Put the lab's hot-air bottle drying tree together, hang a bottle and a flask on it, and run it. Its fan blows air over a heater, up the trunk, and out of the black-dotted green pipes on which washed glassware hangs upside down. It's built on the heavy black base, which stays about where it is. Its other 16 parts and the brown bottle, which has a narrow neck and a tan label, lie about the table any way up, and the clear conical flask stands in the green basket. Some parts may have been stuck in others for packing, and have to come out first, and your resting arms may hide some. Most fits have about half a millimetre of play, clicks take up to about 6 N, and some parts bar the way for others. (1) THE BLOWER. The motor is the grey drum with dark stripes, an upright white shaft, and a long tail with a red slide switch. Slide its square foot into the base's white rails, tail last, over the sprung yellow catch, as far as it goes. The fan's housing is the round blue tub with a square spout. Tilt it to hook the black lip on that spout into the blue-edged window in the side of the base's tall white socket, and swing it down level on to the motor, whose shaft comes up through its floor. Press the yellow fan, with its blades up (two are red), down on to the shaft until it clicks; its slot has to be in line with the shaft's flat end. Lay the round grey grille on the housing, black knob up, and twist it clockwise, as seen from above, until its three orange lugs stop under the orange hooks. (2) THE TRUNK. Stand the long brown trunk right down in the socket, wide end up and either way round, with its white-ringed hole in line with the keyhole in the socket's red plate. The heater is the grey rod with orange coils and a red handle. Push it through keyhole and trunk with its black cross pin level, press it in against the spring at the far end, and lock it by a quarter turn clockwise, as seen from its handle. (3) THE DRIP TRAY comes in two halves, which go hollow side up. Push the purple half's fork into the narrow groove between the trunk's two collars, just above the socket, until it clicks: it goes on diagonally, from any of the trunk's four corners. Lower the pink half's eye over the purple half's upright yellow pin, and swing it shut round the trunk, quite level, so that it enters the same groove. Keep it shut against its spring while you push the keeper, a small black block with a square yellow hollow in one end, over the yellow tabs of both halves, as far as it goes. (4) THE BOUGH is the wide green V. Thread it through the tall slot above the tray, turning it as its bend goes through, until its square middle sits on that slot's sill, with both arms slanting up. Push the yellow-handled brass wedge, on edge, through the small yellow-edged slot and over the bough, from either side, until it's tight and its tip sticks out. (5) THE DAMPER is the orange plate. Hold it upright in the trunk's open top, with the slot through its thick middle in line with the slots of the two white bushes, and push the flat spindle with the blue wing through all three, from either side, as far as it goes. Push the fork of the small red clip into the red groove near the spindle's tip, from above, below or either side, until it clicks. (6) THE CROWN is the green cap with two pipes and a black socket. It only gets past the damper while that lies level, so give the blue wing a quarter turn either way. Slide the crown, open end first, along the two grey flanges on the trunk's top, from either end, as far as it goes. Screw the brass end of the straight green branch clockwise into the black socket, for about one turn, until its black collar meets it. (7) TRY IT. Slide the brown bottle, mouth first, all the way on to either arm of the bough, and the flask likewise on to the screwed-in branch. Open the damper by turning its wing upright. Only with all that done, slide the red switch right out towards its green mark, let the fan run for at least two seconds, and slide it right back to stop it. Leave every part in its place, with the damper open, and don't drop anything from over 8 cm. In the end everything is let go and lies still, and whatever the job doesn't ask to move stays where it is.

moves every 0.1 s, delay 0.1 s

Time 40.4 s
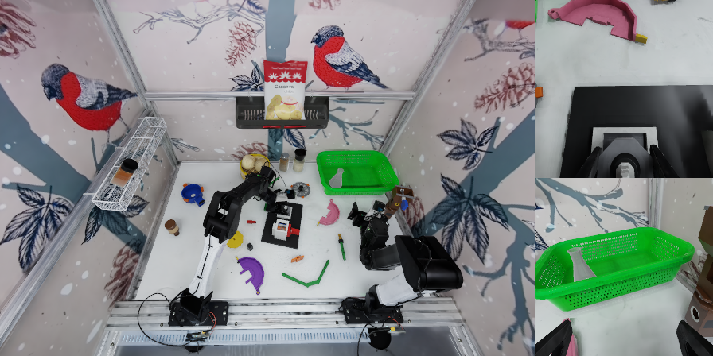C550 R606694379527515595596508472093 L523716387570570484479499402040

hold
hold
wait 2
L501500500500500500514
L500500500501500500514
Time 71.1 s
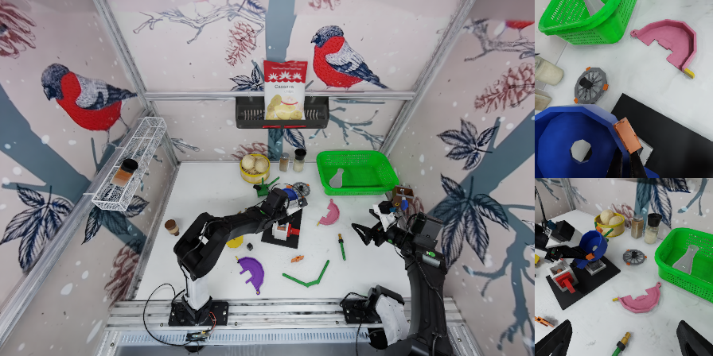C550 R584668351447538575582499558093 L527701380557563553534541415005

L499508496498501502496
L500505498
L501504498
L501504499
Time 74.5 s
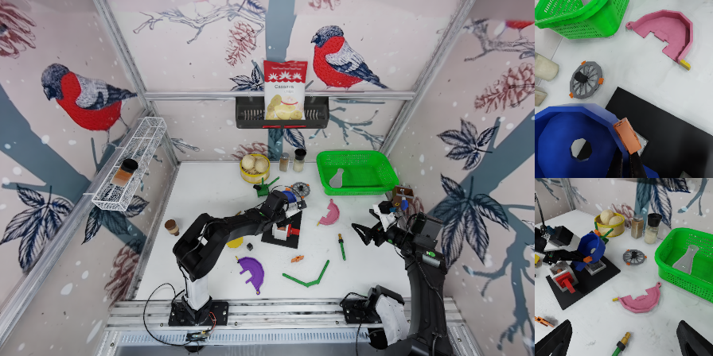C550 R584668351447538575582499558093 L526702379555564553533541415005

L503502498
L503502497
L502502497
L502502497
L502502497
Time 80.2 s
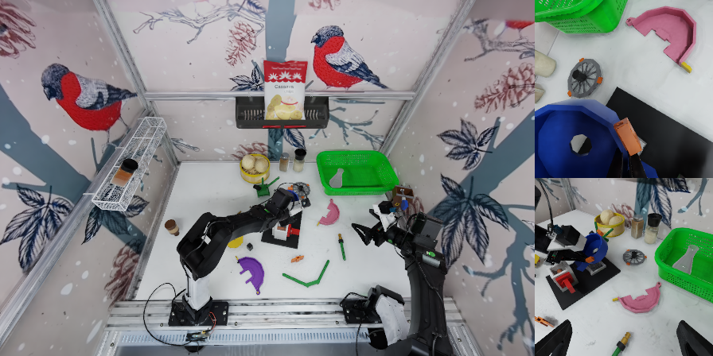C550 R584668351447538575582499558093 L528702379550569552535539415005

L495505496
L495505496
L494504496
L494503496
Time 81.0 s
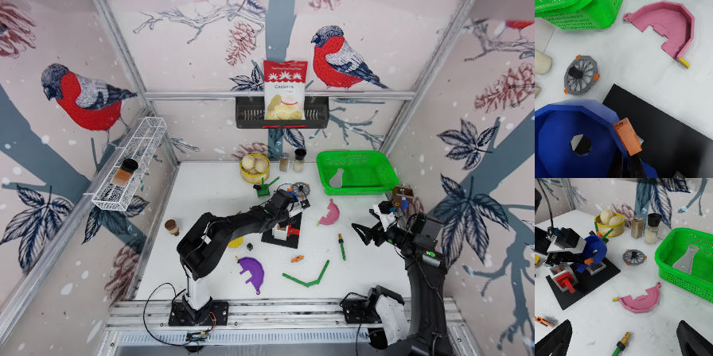C550 R584668351447538575582499558093 L527703378550569552534539414005

L495501497
L495501497
L496500497
L497500497
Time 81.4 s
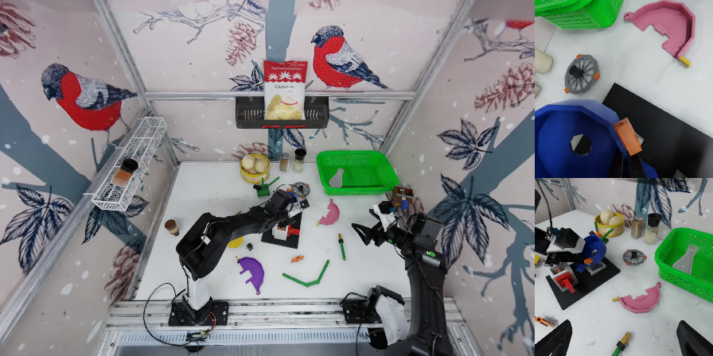C550 R584668351447538575582499558093 L526704377550570551534538414005

L498499500
L498499502
L498499502
L499499502
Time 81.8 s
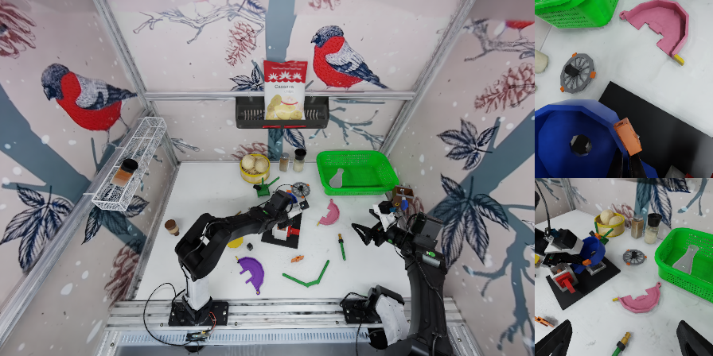C550 R584668351447538575582499558093 L526704377550571550534537414005

L499499502
L499499502
L499499502
L499499502
L499499502
L499499502
L499499501499497502497
L498499500497495504497
L498499501493495505497
L499501501490496505497
L499504502488497505497
L500510501486499504497
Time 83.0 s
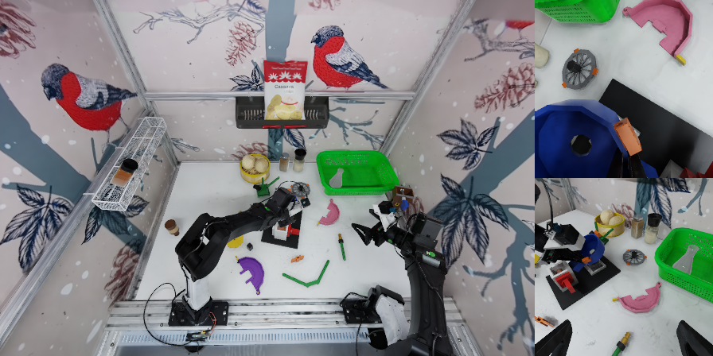C550 R584668351447538575582499558093 L526702377545575548536534413005

L500512501485500504497
L500512501485500503497
L501512500484500503497
L500511500484500503497
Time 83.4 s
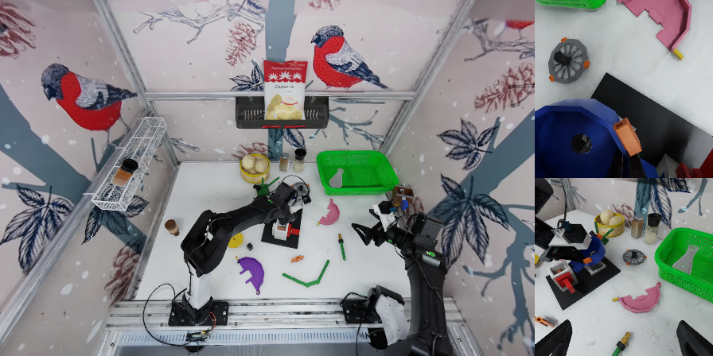C550 R584668351447538575582499558093 L526703377542583537535523409005

L500510500488500502497
L500508499492500501497
L500507499495500500497
L500507499495500500497
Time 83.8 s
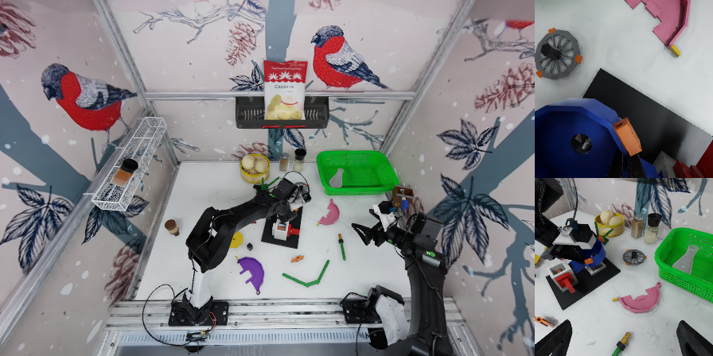C550 R584668351447538575582499558093 L526704377541585534535520408004

L500507499495500500497
L500507499495500500497
L500507500496500500497
L500506499
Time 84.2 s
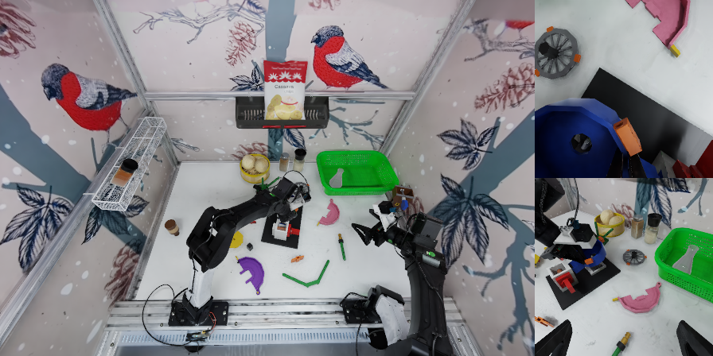C550 R584668351447538575582499558093 L526704377541585532535517408004

L500506499
L500505499
L500505499
L500504500
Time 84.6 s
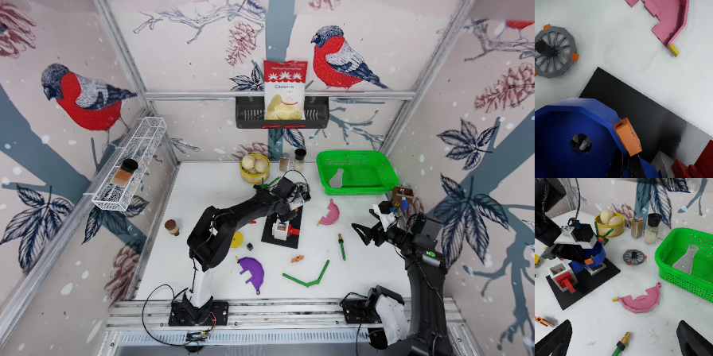C550 R584668351447538575582499558093 L526705377541586530535516408004

L500503500
hold
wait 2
L501502500497501502497
L501503500494501503497
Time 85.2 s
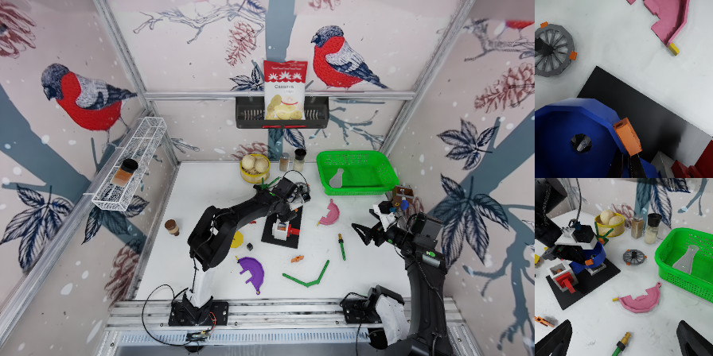C550 R584668351447538575582499558093 L526706377540587529535514408004

L501503500492501504497
L500501499491501504497
L500500497491501504497
L500502496490501504497
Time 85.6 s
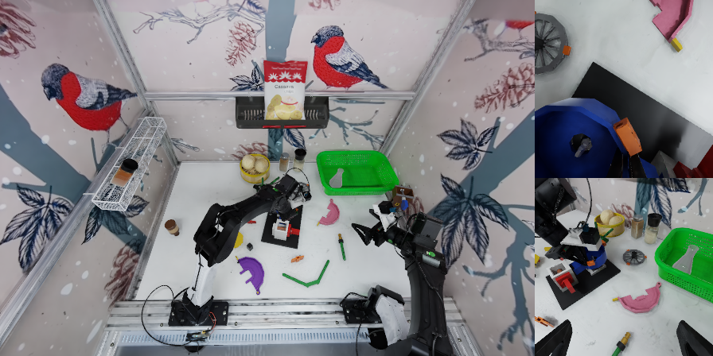C550 R584668351447538575582499558093 L526707378536590523535509407004

L499504496489501503497
L499505496488501503497
L499505496490501501497
L499505496493501500497
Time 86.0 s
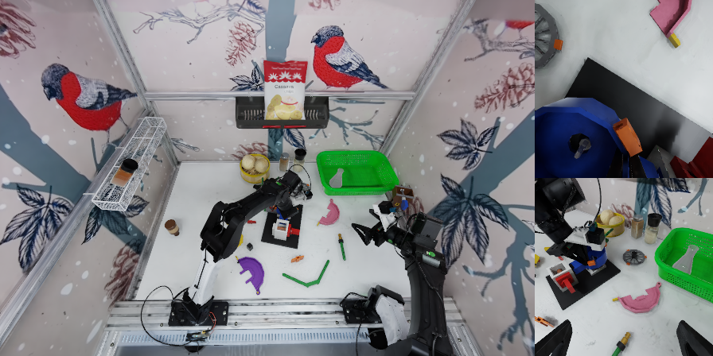C550 R584668351447538575582499558093 L526706378532593515534504406004

L500505497495500499497
L500505497496500499497
L500505497496500499497
L500505497496500499497
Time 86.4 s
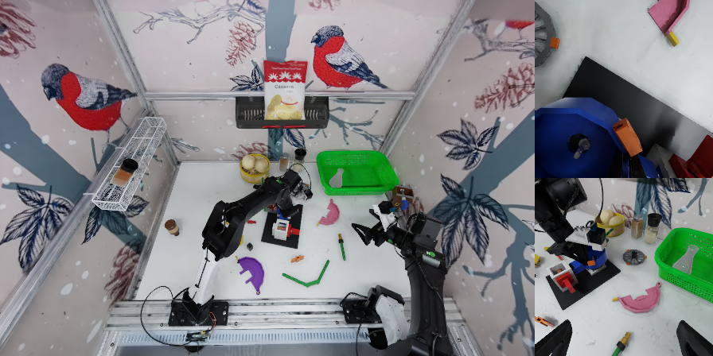C550 R584668351447538575582499558093 L526706378532594514534503406004

L500505497496500499497
L500505497497500499497
L500505497
L500505497
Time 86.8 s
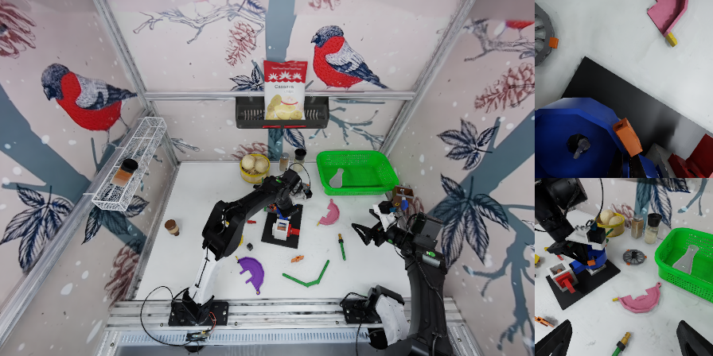C550 R584668351447538575582499558093 L526706378533593513534501406004

L500505497
L500505497
L500505497
L500504497500501501497
L500502497501501501497
L499501496502502502497
L499501495502502502497
L499502494499502503497
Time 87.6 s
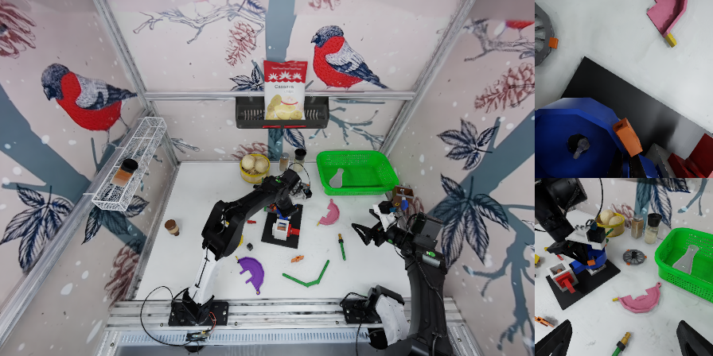C550 R584668351447538575582499558093 L526706378534593513534500406005

L499503494496502503497
L499503495494502504497
L500504496493502504497
L499504495494501503497
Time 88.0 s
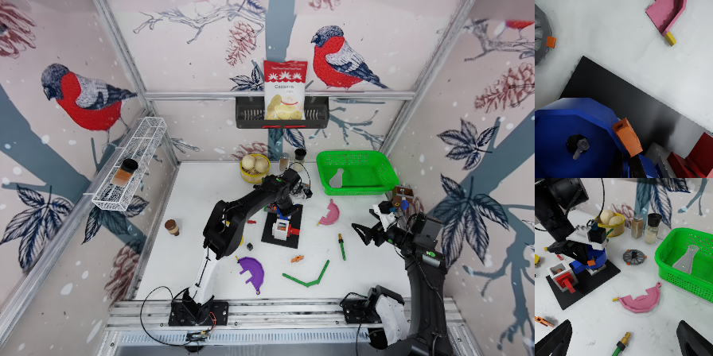C550 R584668351447538575582499558093 L526706378532594510533498406005

L499504495495501502497
L499504495497500501497
L500503496
L500503496
